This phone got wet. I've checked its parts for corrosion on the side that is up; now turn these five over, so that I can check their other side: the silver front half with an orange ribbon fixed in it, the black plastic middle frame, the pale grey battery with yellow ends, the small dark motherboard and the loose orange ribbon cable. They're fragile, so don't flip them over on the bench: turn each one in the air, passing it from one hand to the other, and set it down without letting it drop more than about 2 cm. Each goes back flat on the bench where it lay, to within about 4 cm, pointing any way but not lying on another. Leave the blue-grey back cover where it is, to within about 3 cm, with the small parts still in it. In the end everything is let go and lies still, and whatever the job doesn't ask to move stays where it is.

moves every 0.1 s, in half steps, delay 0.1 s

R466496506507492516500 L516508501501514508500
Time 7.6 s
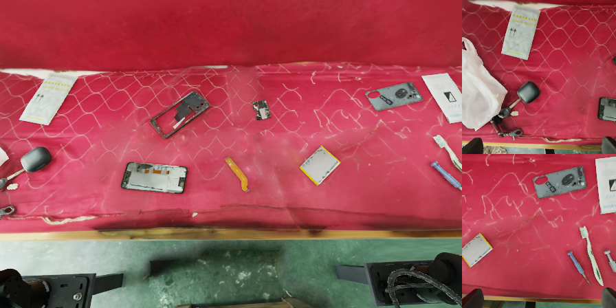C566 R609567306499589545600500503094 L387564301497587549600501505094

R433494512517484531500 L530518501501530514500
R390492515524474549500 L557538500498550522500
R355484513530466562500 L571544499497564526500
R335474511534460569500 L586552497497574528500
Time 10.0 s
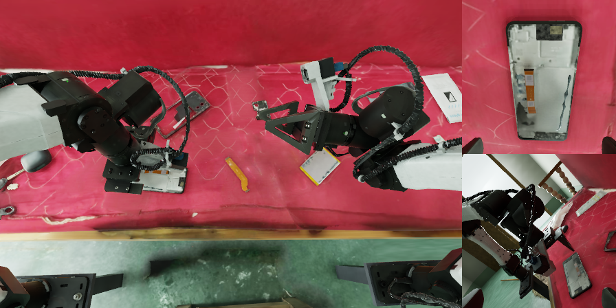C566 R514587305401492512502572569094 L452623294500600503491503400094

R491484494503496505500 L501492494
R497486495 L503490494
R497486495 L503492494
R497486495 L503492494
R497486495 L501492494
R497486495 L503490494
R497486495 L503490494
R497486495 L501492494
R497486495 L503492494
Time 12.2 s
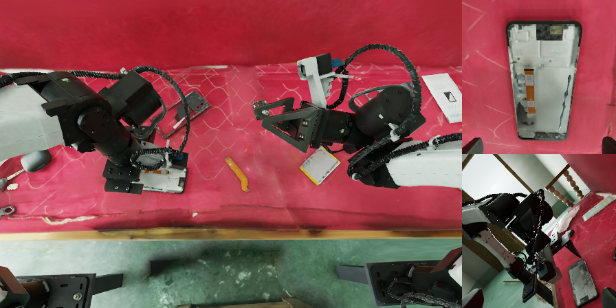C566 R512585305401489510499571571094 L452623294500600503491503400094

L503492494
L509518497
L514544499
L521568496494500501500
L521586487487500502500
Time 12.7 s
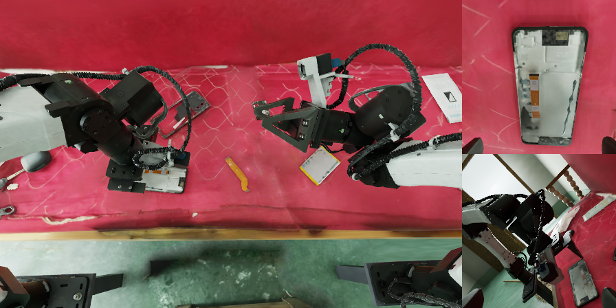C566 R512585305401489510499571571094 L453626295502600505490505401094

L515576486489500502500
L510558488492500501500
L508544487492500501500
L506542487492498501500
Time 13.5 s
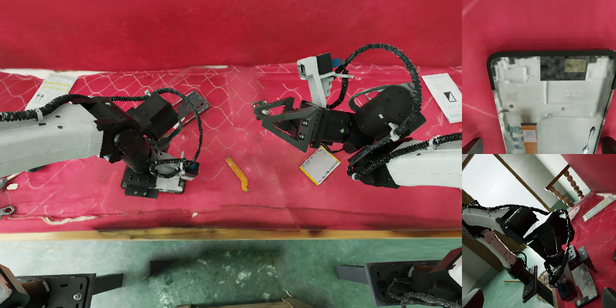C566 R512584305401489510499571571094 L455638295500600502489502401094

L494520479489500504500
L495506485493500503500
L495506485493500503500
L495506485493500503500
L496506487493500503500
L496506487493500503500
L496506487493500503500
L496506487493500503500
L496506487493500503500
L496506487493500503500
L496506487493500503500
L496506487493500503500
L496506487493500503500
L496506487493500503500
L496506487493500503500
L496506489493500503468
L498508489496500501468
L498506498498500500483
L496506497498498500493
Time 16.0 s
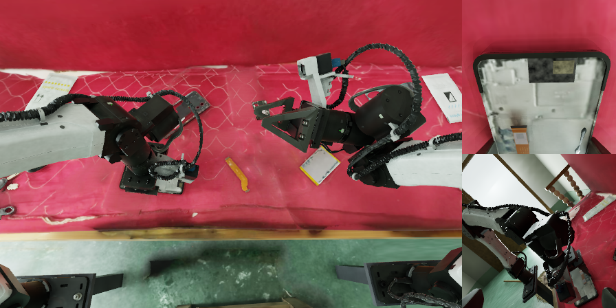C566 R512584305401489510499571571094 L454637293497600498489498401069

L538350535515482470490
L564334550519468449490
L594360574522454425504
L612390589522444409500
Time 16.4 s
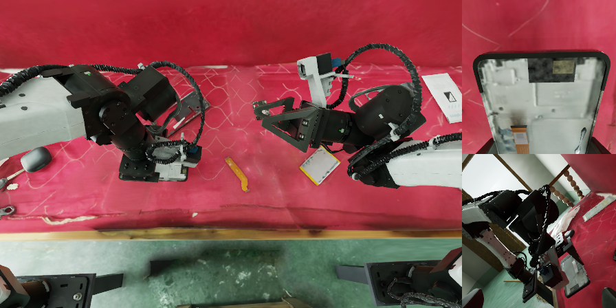C566 R512584305401489510499571571094 L461622296508600501496502400069

L612404601520442402490
L616400610521446396490
L611382605517452393504
L606364600518456389500
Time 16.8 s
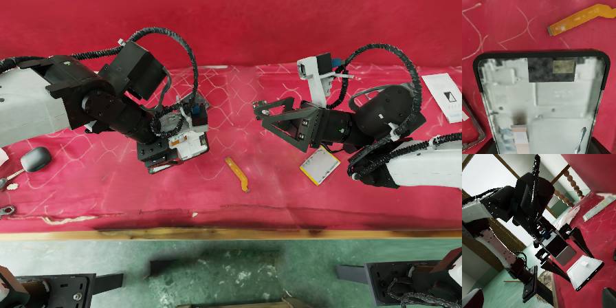C566 R512584305401489510499571571094 L473617305540591508525498403069

L596342590516464387490
L585326582516470387490
L571306568516476387504
L561292556518482385500
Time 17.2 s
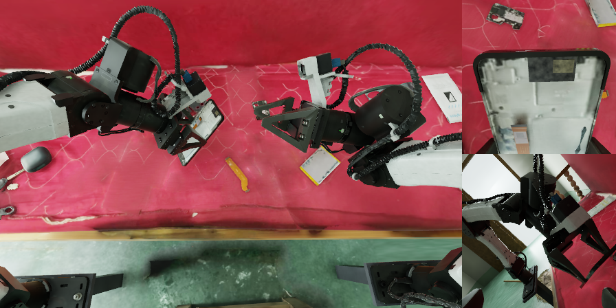C566 R512584305401489510499571571094 L484612314569571516543478412069

R493500507500502500500 L544284536518488387490
R485500514500506500500 L531276522520494390490
R473506513500506500500 L513270504521498392504
R464518510496506497500 L500266490525502395500
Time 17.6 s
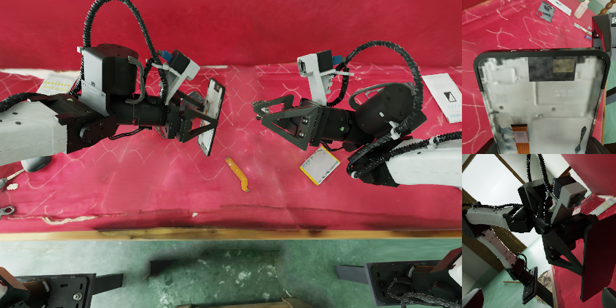C566 R511583305401487509498570572094 L490602317589540521540453421069

R458532507495506495500 L489292480520504402490
R456536508493508493500 L480320474517506407490
R462532509495508493500 L474338465517508418504
R466528510495506493500 L469356460515508426500
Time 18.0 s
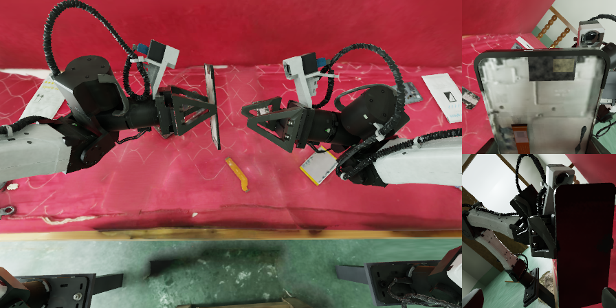C566 R505584304401488508497571571094 L492589314597508521522435427069

R476526512497506493500 L470380462517508440500
R482524511497506493500 L471394466517506450490
R491520503499504496500 L477418482518500469490
R499516496500502498500 L483442495517496483504
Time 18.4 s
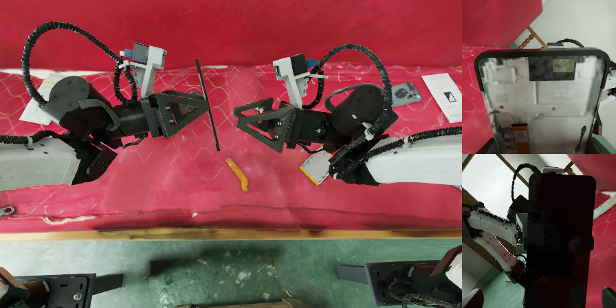C566 R502585304401488508497571570094 L490583311598491519506426433069

R500516498 L484448501519494487500
R500516498 L484446501521494487500
R500516498 L484446501521494487490
R500516498 L484446499521494487490
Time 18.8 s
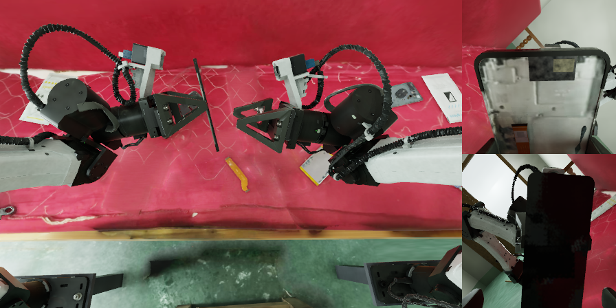C566 R502585304401488508497571570094 L490583311598490519505425434069

R500516498 L484446499521494487504
R500516498 L484446499521494487500
R500518498 L484446499523494488500
R500516498 L484446499523494488490
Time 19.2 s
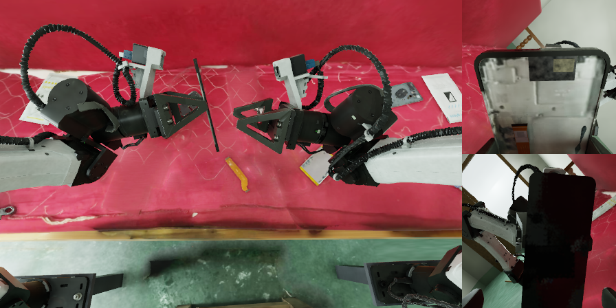C566 R502585304401488508497571571094 L490584311598490519505425434069

R500510500 L486446500523494488490
R500504500 L486446500523494488504
L486446500523494488500
L486446500523494488500
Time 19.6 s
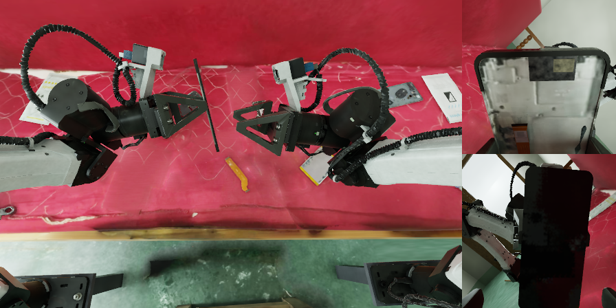C566 R502586304401489508498571570094 L490584311598490519505425434069

R502504502 L486446500523494488490
R502504502 L486446500521494487490
L486448498521496487504
L488454498518496489500
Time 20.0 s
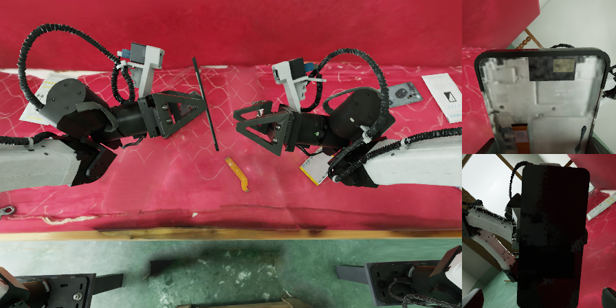C566 R502586304401489508498571570094 L490582311598489519504426433069

L491462496516496491500
L491466496514498492490
L492468497514498492490
L492468499514498492504
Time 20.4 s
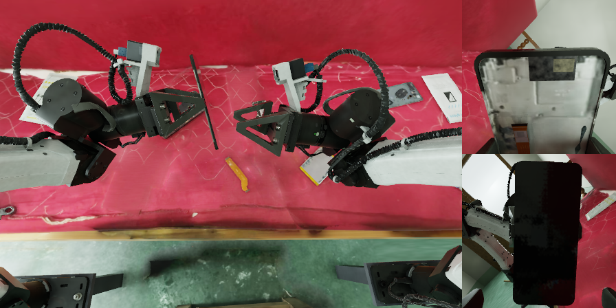C566 R502587304401489509498571570094 L489581310597487519504428431069

L492468499513498494500
L492468499511498494500
L492470499511498494490
L492470497511498494490
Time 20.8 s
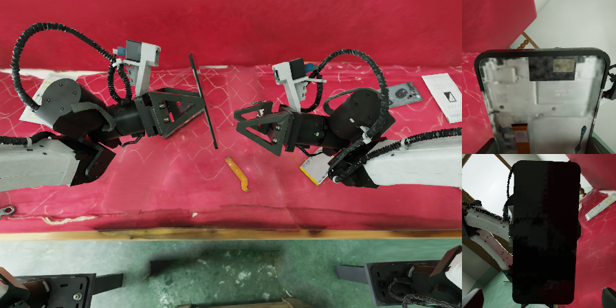C566 R502587304401489509498571570094 L489581311597487519504428431069

L492470497511498494504
L492470497511498494500
L492470497511498494500
L492470497511498494490
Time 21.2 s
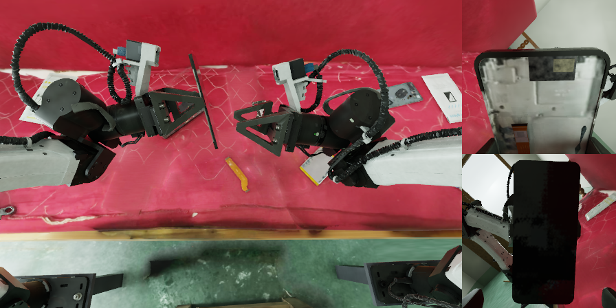C566 R502587304401489509498571570094 L489581311597487519504428431069

L494472497511498494490
L496480499509498496504
L498490500
L500496502
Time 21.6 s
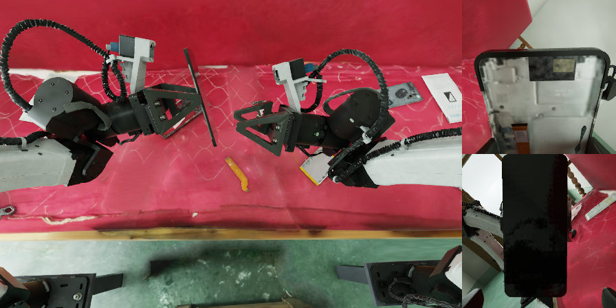C566 R502587304401489509498571570094 L488577310597484519502431428069

L500498502502498498490
hold
R482496497500510502500 L507498493500502500504
R467494494501518504500 L515500486500506502500
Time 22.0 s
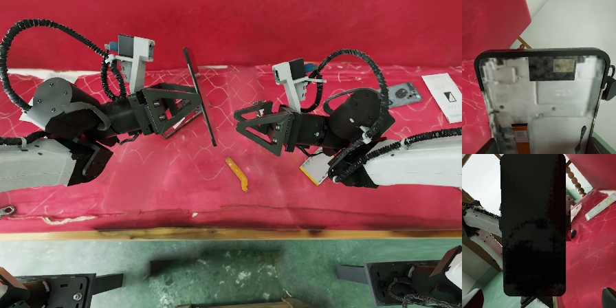C566 R502587304401489509499571570094 L488577310597483518502431428069

R460494485501518504500 L518500481498506502500
R464494483501514504500 L518500481498506502490
R475494490500512502500 L520502481498508502490
R481494493500510502500 L519506483498506502504
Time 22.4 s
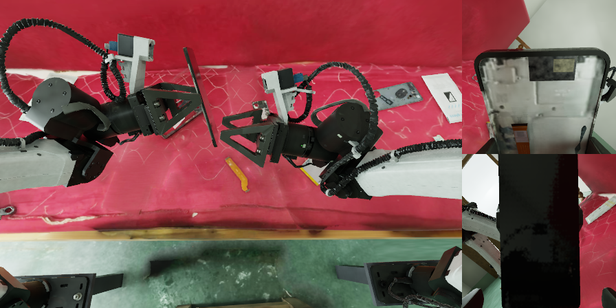C566 R496586300402488514501571571094 L489576309597482517501432427069

R487496494500506502500 L517508487498506502500
R491496494 L514508488498506502490
R496498497500500500500 L512508492
R499498496 L512508492498504502504
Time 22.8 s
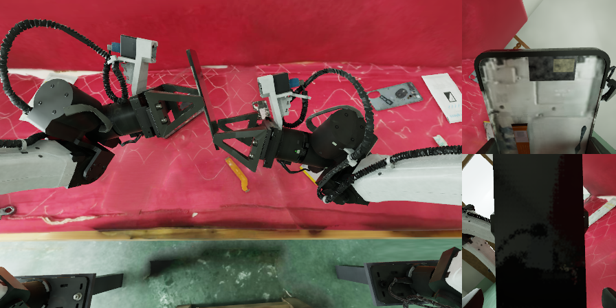C566 R494586299402487517503571570094 L490576308597482516500432427069

R499498496 L511508494
R499498496 L511508494
R499498496 L512508492498504502490
R499498496 L512508492
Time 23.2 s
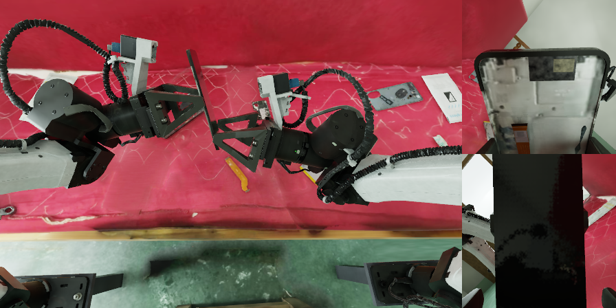C566 R494586299402487517503571570094 L490576308597482516500432427069

R499498496 L512508492498504502504
R499498496 L512508492
L510508492
L509508494498504502490
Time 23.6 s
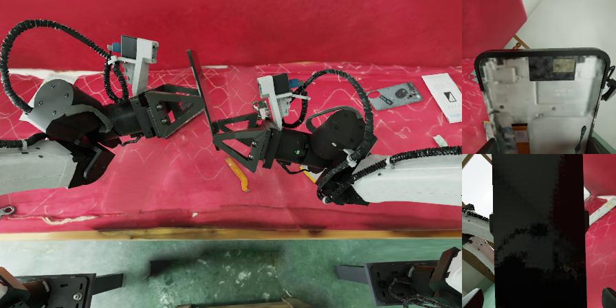C566 R493586298402487517503571570094 L490576307597482516499432427069

L504508499
L504508501498500502504
L504506501
L504508501
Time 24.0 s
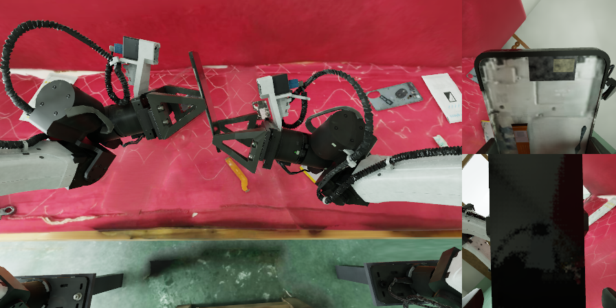C566 R493586298402487517503571570094 L491576307597482515499432427069

L504508501498502502490
L504508501
L504506501498502502504
L504508501
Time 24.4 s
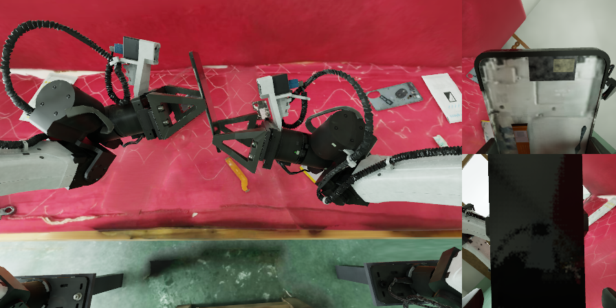C566 R493586298402487517503571570094 L491576307597482515499432427069

L504506501
L504508503498500502490
R502488500502500502495 L504506503
R502478500502502502495 L504506501498500502504
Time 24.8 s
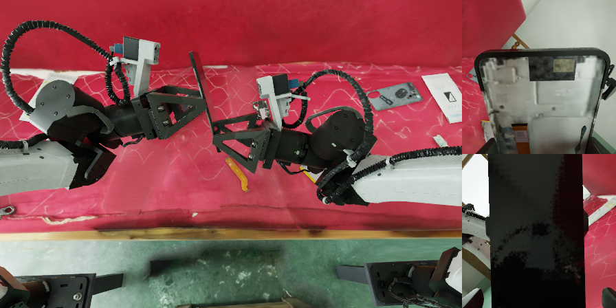C566 R493586298402487517503571570093 L491576307597482515499432427069

R502478500502502502490 L504508501
R502478498502502502490 L504508501
R502476498502502502490 L504508501498500502490
R502478498502502502490 L504508501
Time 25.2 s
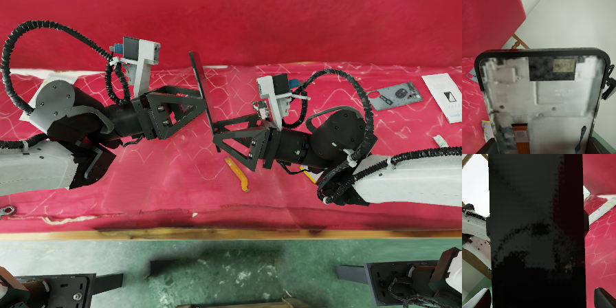C566 R493586298402488516503571570080 L491576307597482515499432427069

R502490500502500502490 L504508501498500502504
R500502500500500500490 L504508501
R500502500500500500491 L504508501
R500502500502500500493 L502508502498500502490
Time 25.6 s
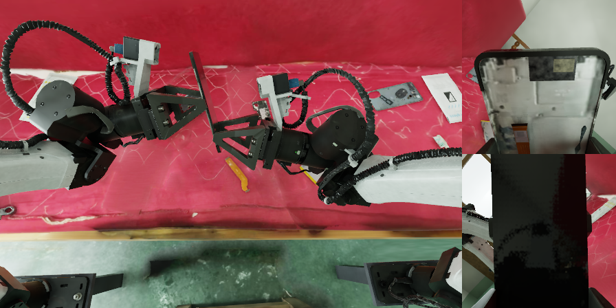C566 R493586298402488516503571570069 L491576307597482515499432427069

R500500500502500500495 L502508502
R500500500502500500495 L502506502498500502504
R500502500502500500505 L502506502
L502506502
